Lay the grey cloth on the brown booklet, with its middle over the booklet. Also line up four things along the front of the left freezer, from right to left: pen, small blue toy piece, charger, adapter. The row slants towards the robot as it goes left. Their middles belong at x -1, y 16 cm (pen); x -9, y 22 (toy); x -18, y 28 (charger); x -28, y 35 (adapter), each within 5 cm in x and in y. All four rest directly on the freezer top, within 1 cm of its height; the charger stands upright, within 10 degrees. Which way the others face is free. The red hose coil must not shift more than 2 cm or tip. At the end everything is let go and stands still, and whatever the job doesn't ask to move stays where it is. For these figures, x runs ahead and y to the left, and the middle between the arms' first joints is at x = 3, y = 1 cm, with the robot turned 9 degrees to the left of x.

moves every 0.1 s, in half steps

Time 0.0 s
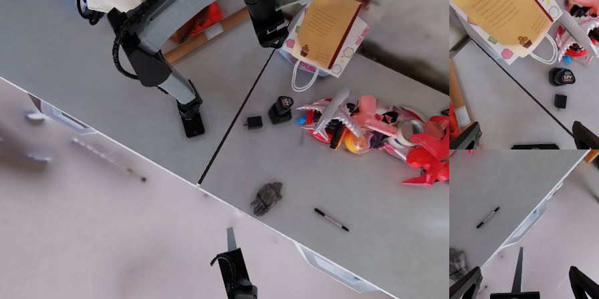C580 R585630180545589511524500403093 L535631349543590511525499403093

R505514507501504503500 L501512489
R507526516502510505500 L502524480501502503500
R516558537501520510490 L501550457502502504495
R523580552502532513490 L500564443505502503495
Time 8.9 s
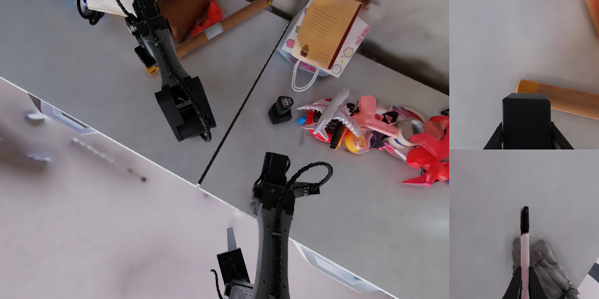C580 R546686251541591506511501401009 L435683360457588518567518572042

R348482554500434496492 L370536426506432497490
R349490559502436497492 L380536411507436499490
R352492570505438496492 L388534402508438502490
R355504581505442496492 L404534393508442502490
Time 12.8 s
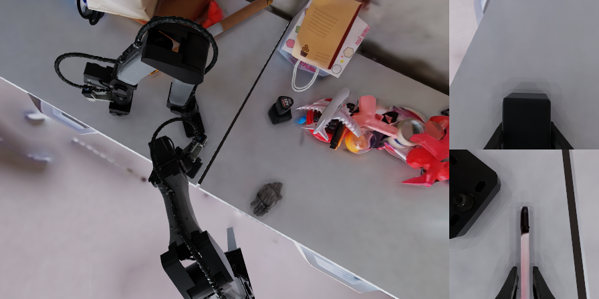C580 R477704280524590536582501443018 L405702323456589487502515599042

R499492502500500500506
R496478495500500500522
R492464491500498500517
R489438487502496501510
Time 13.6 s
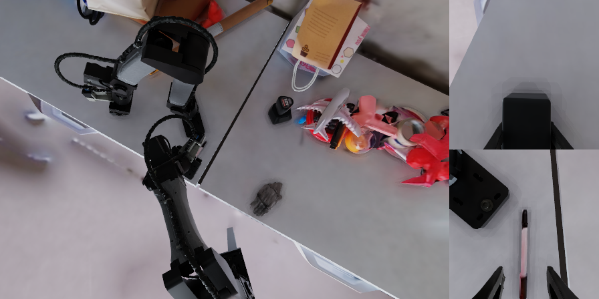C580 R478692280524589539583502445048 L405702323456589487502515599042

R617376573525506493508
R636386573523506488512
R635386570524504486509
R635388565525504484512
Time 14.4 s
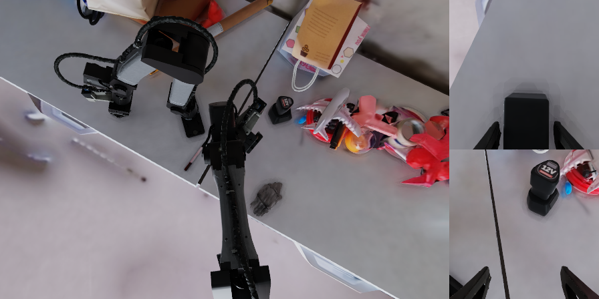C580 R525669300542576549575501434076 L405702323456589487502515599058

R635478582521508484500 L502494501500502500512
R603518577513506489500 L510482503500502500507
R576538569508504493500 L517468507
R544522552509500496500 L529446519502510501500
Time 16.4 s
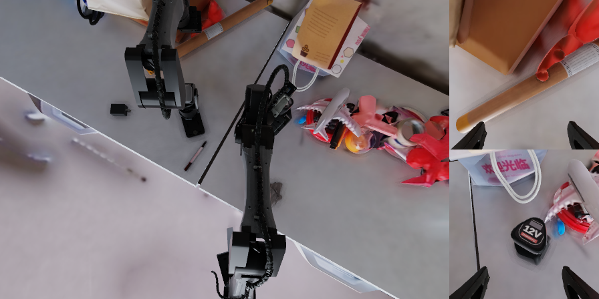C580 R544673314550569552572501430079 L472673385493594533600508499083

R499506497 L669484470482580495500
R499506497 L662486445481580496506
R499504497 L654484431481578496506
R499504497 L644486412480578498505
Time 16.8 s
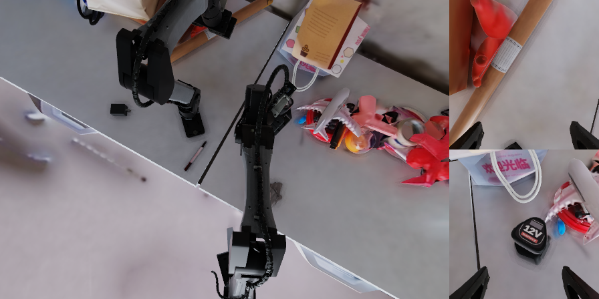C580 R544673314550569552572501430079 L500669379508596528590505456089

R499504497 L634484401479576500500
R499504497 L605490403481566501500
L581492410484556505500
L548498428486540504500
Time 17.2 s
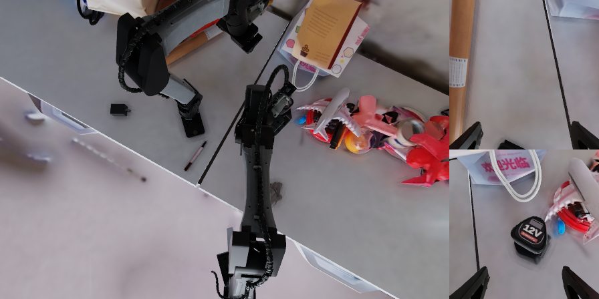C580 R544674314550569552572501430079 L518665366516597519569503428090

L529500445488528505500
L512504463489518503500
L505504475492512502500
L501506482492508502500
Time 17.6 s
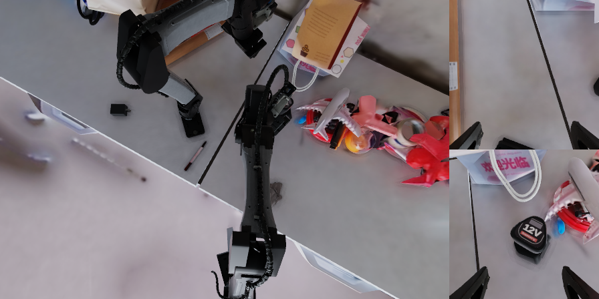C580 R544674314550570552572501430079 L520665362516597516565502424090

L503506483493508501500
L503504483493508501500
L503504483493508501500
L501504487495506502500
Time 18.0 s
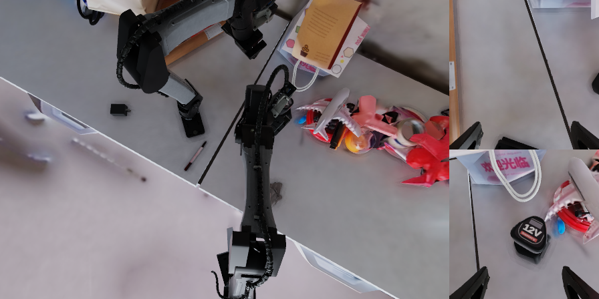C580 R544674314550570552571501430079 L521665361516598514563501423090

L500504491496504500500
L500502496
hold
hold
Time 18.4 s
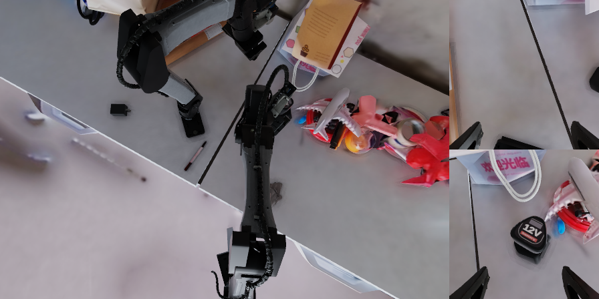C580 R544674314550570552571501430079 L521665360517598512562499421090

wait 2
R509510505500498500500
R520518509500496500500
R534536521
R547550534501494498500
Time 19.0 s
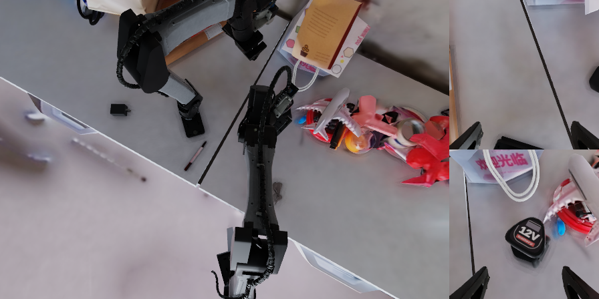C580 R547678315550571551571500430079 L521665360517598512562499421090

R543546538501494498500
R534530542504494498500
R521500544511494497500
R516482544514496496500
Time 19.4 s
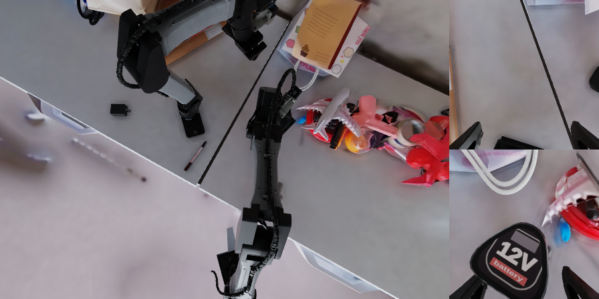C580 R553688317549573548571498430079 L521665360517598512562499421090

R512480539511496497500
R515484534509496496500
R515490527508498498500
R513492521505498498500
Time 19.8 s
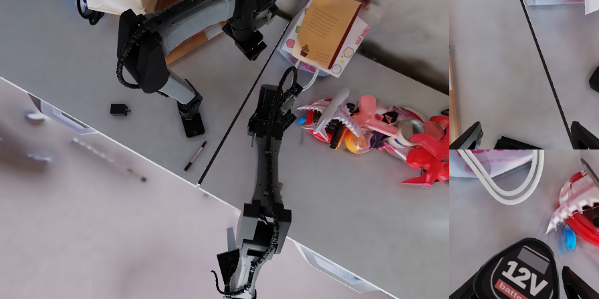C580 R554689320550571549571499430079 L521665360517598512562499421090

R510486522506498497500
R507480520508496498500
R505478516506496497500
R505478515506496497500
R505478515506496497500
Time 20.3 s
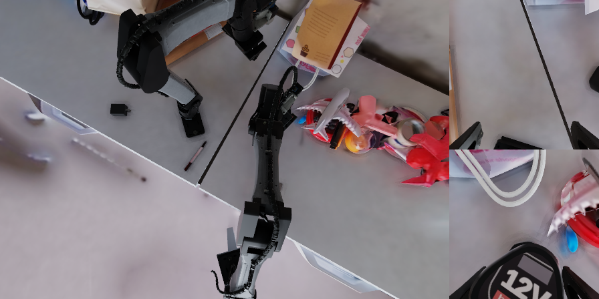C580 R555690321550571550571499430079 L521665360517598512562499421090

R505478515505496498500
R504480514505498498500
R503482511
R500494504
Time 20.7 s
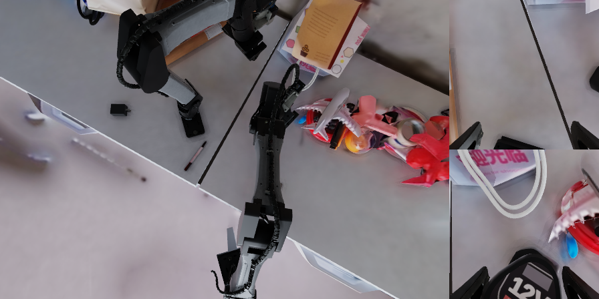C580 R555687323550570552572500430079 L521666360516598512562499421090

hold
hold
hold
R498502499500500500460
R500502500500500500460
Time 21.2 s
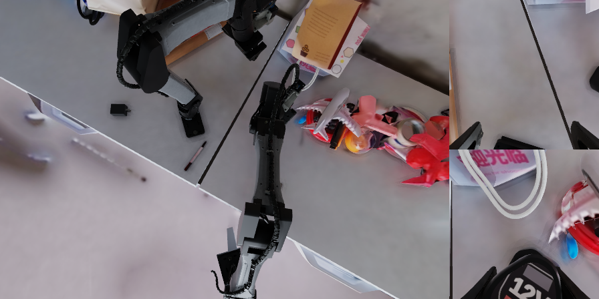C580 R555687323550569552572501431057 L521666360516598512562499421090

R498502499500500500460
R501502498500500500460
R501502498500500500460
R501502498500500500460
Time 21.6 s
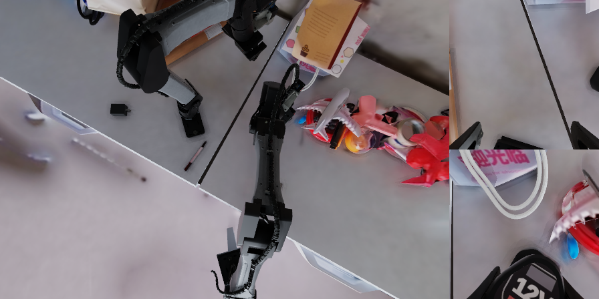C580 R555687323550569552572501431053 L521666360516598512562499421090

hold
hold
hold
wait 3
R499502497
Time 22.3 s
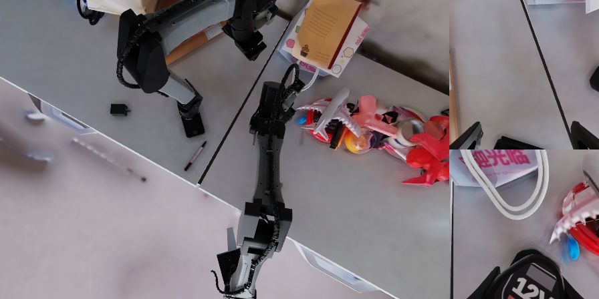C580 R555687323550569553572501431053 L521666360516598512562499421090

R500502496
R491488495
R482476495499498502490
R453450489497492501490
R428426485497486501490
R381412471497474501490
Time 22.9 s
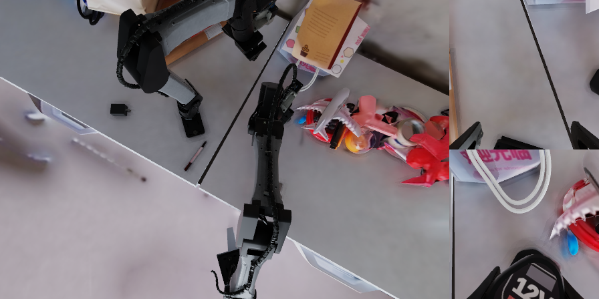C580 R552687321548571551574499433053 L521666360516598512562499421090

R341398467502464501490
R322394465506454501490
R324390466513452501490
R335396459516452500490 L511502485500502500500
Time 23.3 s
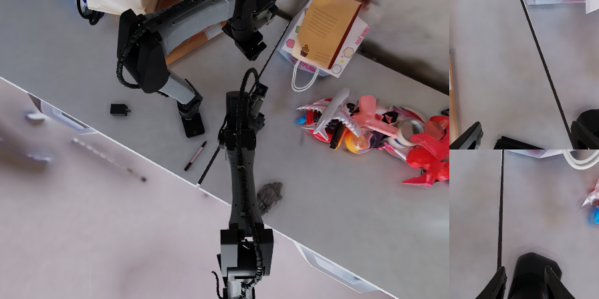C580 R524680314534574558587498451028 L521666360516598512562499421090

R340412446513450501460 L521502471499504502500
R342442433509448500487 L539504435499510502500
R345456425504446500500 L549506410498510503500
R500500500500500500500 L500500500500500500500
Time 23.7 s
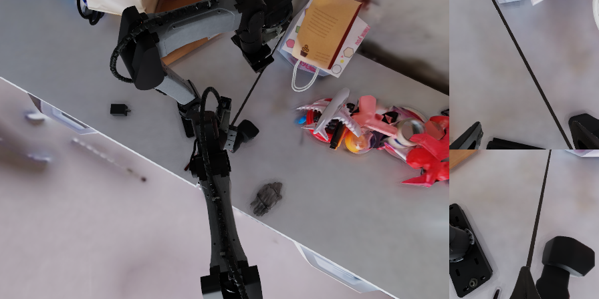C580 R501674302518573566597499475000 L527666349518598509553498415090

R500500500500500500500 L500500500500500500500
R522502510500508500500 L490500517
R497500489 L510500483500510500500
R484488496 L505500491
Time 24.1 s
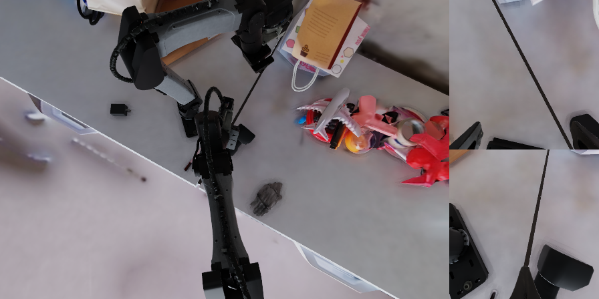C580 R504676303520574564596498472000 L527666350517598510554499416090

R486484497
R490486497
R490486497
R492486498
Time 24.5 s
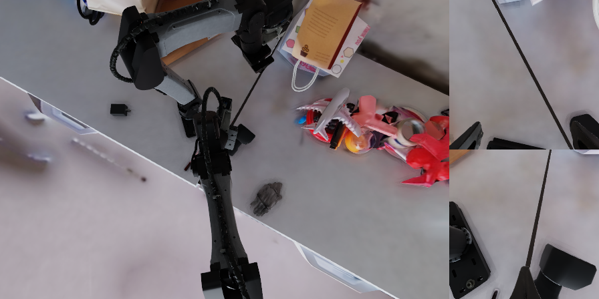C580 R503677303519574564596498473000 L527666350517598510554499416090

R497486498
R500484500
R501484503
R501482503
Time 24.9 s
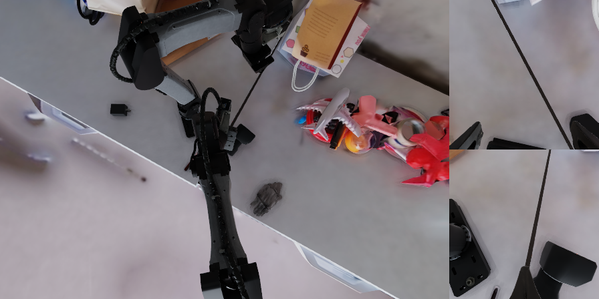C580 R503677302520575563596498472000 L527666350518598510554499416090

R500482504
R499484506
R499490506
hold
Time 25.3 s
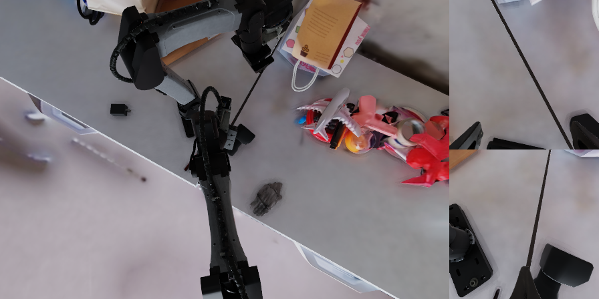C580 R503674303520573565596499472000 L527666350518598510554499416090

hold
R500504500
hold
R503504490495492493514
R506504481492486486507
R511504465481468469512
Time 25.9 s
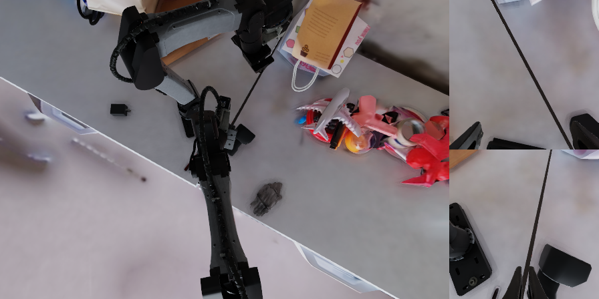C580 R503673303520573565597496475009 L527666350518598510554499416090

R516508447471454454506
R518518439458436437517
R518530436449422427512
R515538442443412422517
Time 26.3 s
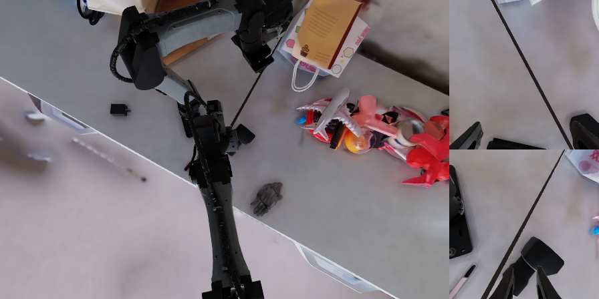C580 R505673297523577560595468505028 L527666350518598510554499416090

R510540446439404422511
R506540453436400422516
R504536461436396427511
R503538470435394428515
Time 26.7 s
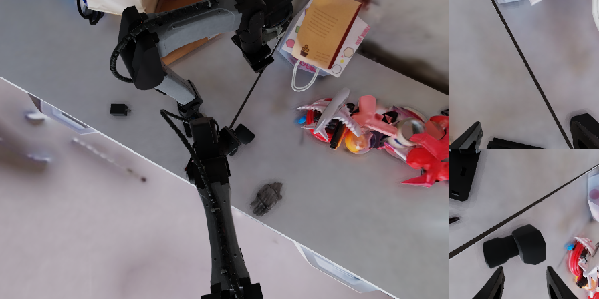C580 R505674291526582552565446553048 L527666350518598510554499416090

R502552471431394431510
R501564470427392433514
R501566470424390436509
R500562472423388440513
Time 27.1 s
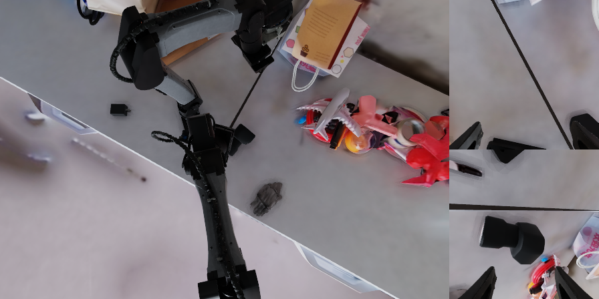C580 R504677290529586542513453587066 L527666350518598510554499416090

R501560473423388445509
R500558472428400452510
R501558470433410460506
R501552470443430470505
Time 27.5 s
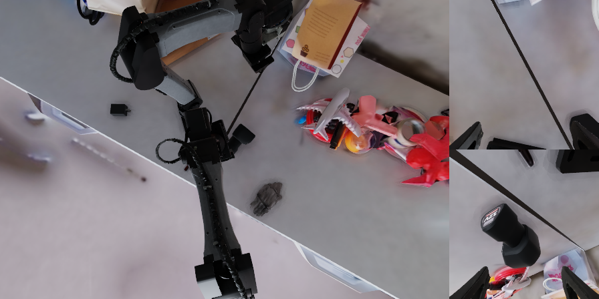C580 R504680290531589535468475591077 L527666350518598510554499416090

R502548471453446478500
R504542472465466485500
R503540474472478489500
R504540477476486493500
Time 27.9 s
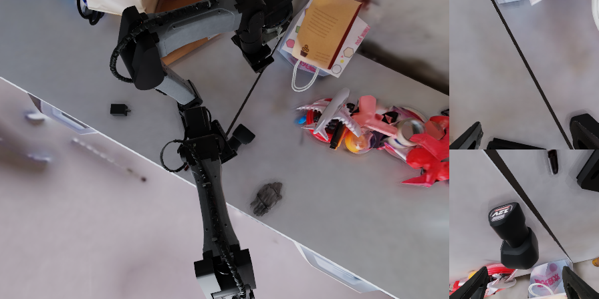C580 R504681289532590531449489585079 L527666350518598510554499416090

R503540479478490494500
R503538479480494495500
R503538479481494496500
R504534481483496497500
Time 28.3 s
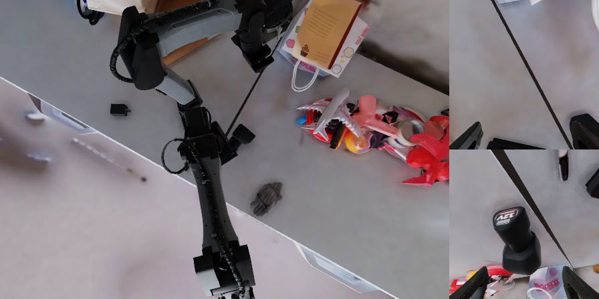C580 R504684288533590527447494584079 L527666350518598510554499416090

R502522485489498499500
R501514489493498501500
R499508493
R500506496
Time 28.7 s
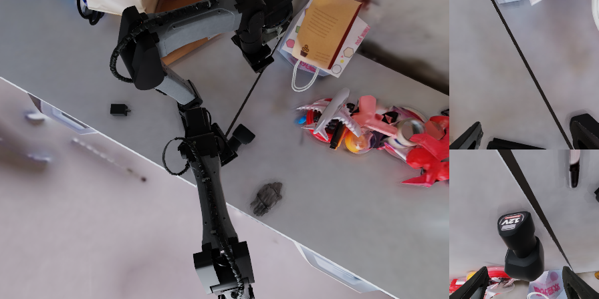C580 R504685287533591525445497584079 L527666350518598510554499416090

R500506496
R500504496
hold
hold
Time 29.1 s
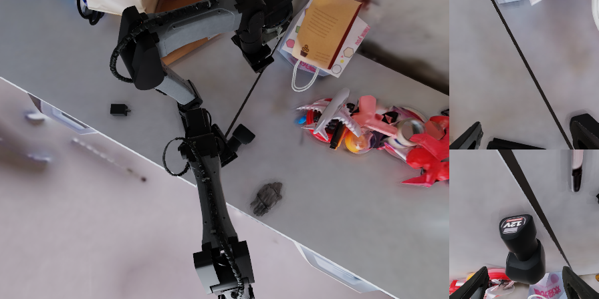C580 R504686286533591524445498584079 L527666350518598510554499416090

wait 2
R508514502500498500500
R514532503500496500500
R522552510
R528562520
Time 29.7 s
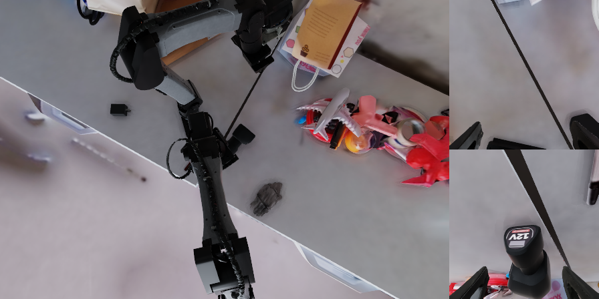C580 R505692284532592522444500583079 L527666350518598510554499416090

R527556529504500500500
R522550531
R512534528507502499500
R508524523507502499500
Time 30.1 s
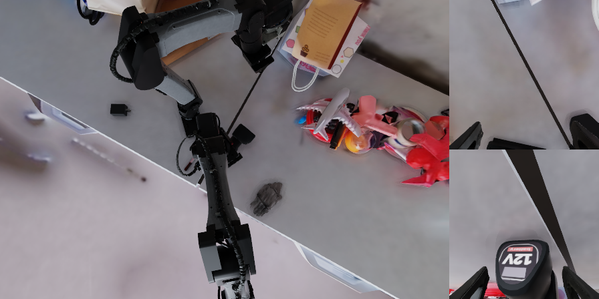C580 R508700287533592522444500583079 L527666350518598510554499416090

R508518518506502501500
R510518515
R510514510
R508510509
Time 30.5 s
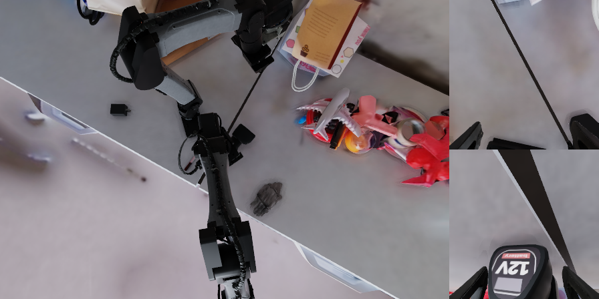C580 R509701288532592523445499583079 L527666350518598510554499416090

R504508509
R504506509
R503506506
R503506506
